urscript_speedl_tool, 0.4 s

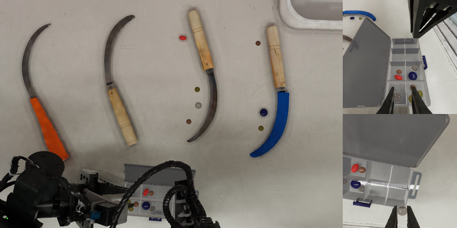R 50 628 -161, -3 97 26, 99 -1 15, 12. L -64 643 -121, 88 47 -6, -8 3 -100, 24. Camera 676, 3 100 7, 100 -4 0

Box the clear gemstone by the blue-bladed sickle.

speedl(in_tool([-0.005, 0.000, 0.015, -0.01, 0.00, 0.00]), a=5) # right
rq_move(237) # right
speedl(in_tool([0.000, 0.000, 0.000, 0.00, 0.00, 0.00]), a=5) # left
rq_move(191) # left
